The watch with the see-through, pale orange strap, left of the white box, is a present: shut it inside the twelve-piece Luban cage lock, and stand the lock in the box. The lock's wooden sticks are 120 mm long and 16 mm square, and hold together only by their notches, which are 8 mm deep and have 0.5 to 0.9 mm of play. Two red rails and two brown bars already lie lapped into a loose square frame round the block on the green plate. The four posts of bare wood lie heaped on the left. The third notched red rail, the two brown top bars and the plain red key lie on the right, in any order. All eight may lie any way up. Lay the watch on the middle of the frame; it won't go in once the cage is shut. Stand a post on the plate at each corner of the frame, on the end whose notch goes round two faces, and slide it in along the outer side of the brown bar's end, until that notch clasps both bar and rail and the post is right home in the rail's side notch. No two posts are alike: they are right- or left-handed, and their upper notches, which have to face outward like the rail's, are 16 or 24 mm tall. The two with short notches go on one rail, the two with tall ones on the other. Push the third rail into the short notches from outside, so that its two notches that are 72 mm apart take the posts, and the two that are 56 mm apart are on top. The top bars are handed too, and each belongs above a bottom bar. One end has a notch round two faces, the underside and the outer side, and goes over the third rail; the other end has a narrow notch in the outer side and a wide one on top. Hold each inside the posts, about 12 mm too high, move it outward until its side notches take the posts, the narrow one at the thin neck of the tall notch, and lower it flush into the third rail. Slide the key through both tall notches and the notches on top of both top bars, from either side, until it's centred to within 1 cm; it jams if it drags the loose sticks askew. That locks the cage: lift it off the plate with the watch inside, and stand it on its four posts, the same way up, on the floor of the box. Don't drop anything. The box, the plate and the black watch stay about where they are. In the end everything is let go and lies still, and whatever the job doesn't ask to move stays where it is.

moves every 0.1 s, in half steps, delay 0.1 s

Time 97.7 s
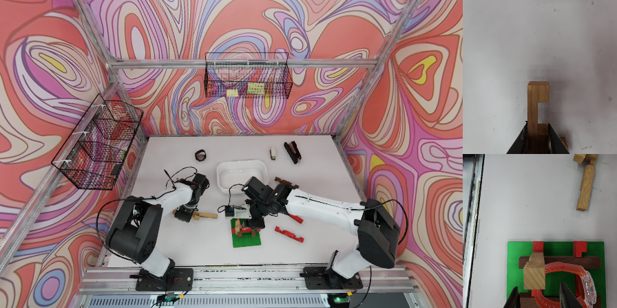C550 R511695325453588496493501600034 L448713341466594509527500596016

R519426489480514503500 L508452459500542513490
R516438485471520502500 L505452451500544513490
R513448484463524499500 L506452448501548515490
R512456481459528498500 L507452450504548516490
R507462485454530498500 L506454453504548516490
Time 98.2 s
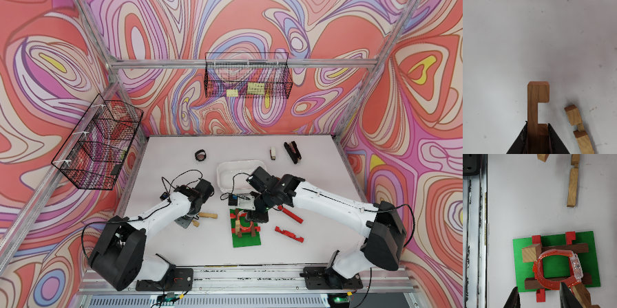C550 R513684327452587495505508600034 L451704334465591521551499586016

R506470483451532495500 L507454455504548518490
R503472486449534496500 L506452459504548518490
R503472484449534496500 L507452463505548519490
R501470487449536496500 L505452468507546519490
R501470487449536496500 L507450472509546518490
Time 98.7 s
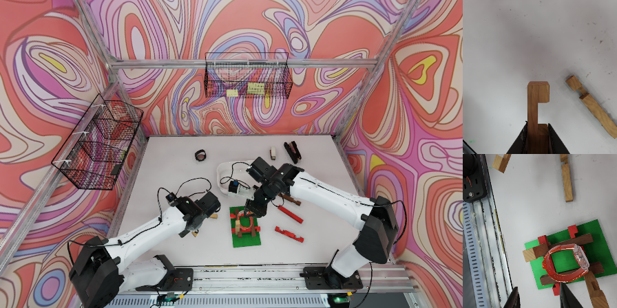C550 R513680329451586486526529592034 L455695327467587535575502567016

R500470487447536496500 L509446479511546517490
R500470487447536496500 L513444484513548517490
R500470489447536496500 L518440491515546516490
R500470489447536496500 L519438495515546518490
R500470489450536497500 L521438499517546517490
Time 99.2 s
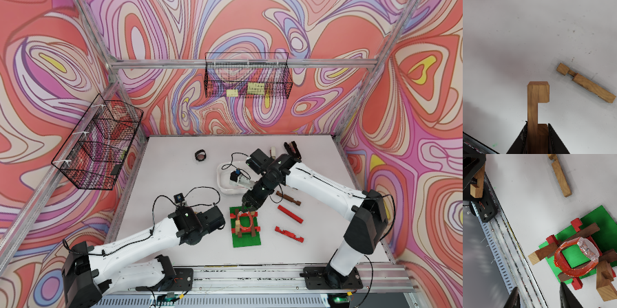C550 R512677331450583477547548574034 L459687323471582549591507541016

R500468489450536497500 L522440502517546517490
R498468490450536497500 L524440506520546518490
R499468492450536497500 L527438509520546518490
R500468494450536497500 L531440514522546518490
R500468494450536497500 L535442519522546518490
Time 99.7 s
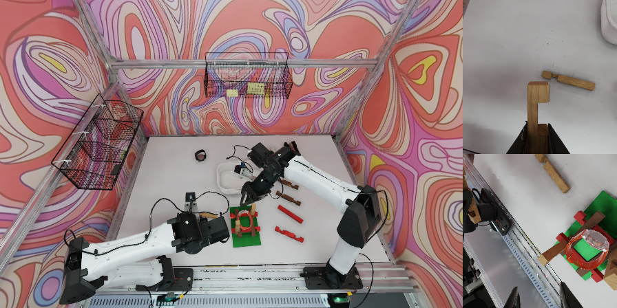C550 R512674334445579471563561548034 L464679322478574563598516515016

R500468494450534497500 L541446523524544519490
R500466494452532499500 L548446527526544518490
R500466494452532499500 L558450529530542517490
R500466494454532498500 L563454532530540517490
R500466496455530500500 L570464533532536518490
